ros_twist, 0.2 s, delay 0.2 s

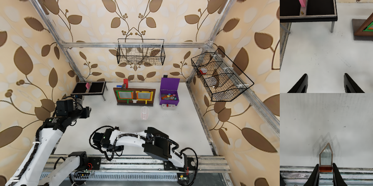R 85 97 35, -1 -1 -100, 9 -100 1, 21. L 288 318 199, 70 0 -72, -1 -100 0, 59. Camera -55 -54 801, 63 0 -78, 0 -100 0

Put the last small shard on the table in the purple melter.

right_twist: {linear: {x: 0.002, y: 0.002, z: 0.009}, angular: {x: 0.02, y: 0.00, z: 0.00}}
right_gripper: {position: 0.016}
left_twist: {linear: {x: 0.000, y: 0.000, z: 0.000}, angular: {x: 0.00, y: 0.00, z: 0.00}}
left_gripper: {position: 0.060}
